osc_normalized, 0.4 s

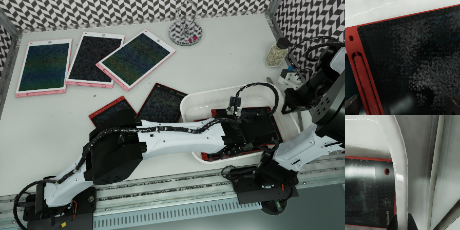R 191 -427 61, -1 18 -98, 7 -98 -18, 8. L 144 -223 49, 48 -25 -84, -32 -94 10, 88. Camera -109 -5 704, 46 -6 -89, -13 -99 0

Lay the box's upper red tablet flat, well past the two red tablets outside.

[0.000, 0.000, 0.000, 0.000, 0.000, 0.005, 1.00, 0.048, -0.047, 0.140, -0.283, 0.122, 0.325, -0.92]
